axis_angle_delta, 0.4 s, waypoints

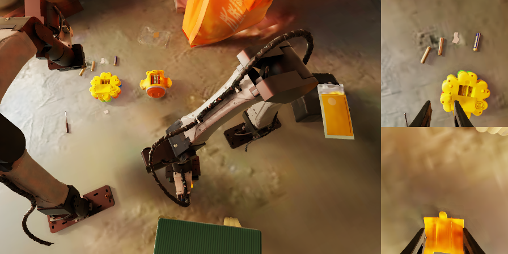R -61 -20 16, -39 13 -91, 35 94 -2, 46. L 416 146 124, 33 -8 -94, -27 -96 -1, 30. Camera -122 -20 701, 30 -13 -94, -42 -91 -1

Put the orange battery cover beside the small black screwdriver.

right position: 5.7 4.1 6.8; rotation: -0.07 -0.10 -0.99 20.1; gripper: 2.8
left position: -3.8 6.1 0.4; rotation: 0.11 0.27 0.96 6.0; gripper: 3.0
